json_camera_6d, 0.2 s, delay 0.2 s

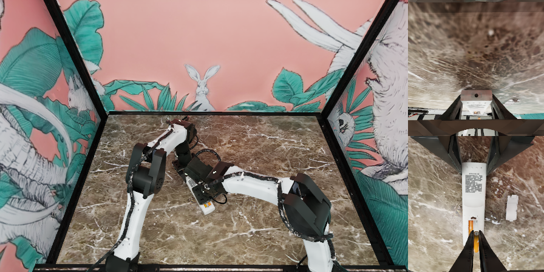R 3 223 878, -16 41 90, 86 -39 33, 9. L -59 175 969, 18 85 50, 87 -37 33, 48. Camera 881, 0 -63 -78
{"right": {"position": [0.003, 0.223, 0.878], "rotation": [-0.487, -0.822, 0.295, 0.860, -0.391, 0.329], "gripper": 0.009}, "left": {"position": [-0.059, 0.175, 0.969], "rotation": [-0.468, -0.371, 0.802, 0.866, -0.373, 0.333], "gripper": 0.048}}

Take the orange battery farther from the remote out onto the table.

{"right": {"position": [-0.012, 0.219, 0.879], "rotation": [-0.204, -0.909, 0.364, 0.965, -0.124, 0.233], "gripper": 0.003}, "left": {"position": [-0.061, 0.173, 0.969], "rotation": [-0.475, -0.374, 0.796, 0.862, -0.379, 0.336], "gripper": 0.030}}
